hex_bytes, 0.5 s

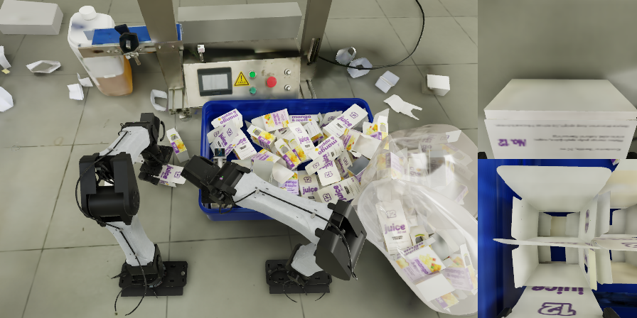R -39 724 300, -6 93 37, 100 4 6, 63. L -263 836 419, 0 100 0, 25 0 97, 93. Camera 875, 2 87 49, 100 -2 0

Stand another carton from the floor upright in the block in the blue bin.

7E28158267DB7E57DF5A780080080080080080000B
